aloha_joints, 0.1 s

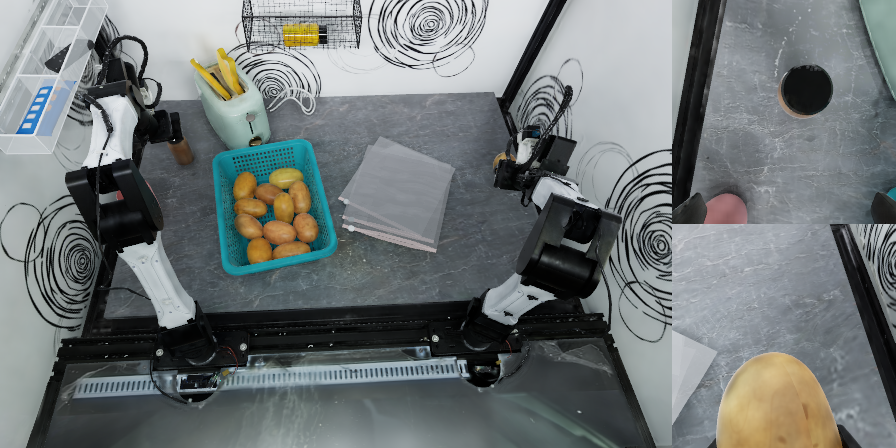R joints -29 87 49 -8 -18 -11, 379 -443 115, 73 -4 -69, -12 -99 -7, 57. L joints 13 117 109 -57 0 2, 479 422 168, 41 8 -91, 20 -98 0, 91. Camera -198 27 901, 49 -3 -87, -5 -100 1
[0.234, 2.041, 1.905, -1.000, 0.008, 0.034, 1.00, -0.506, 1.526, 0.859, -0.147, -0.314, -0.195, 0.62]

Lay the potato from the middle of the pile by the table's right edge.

[0.234, 2.041, 1.905, -1.000, 0.008, 0.034, 1.00, -0.594, 1.623, 0.843, 0.006, -0.437, -0.269, 0.19]
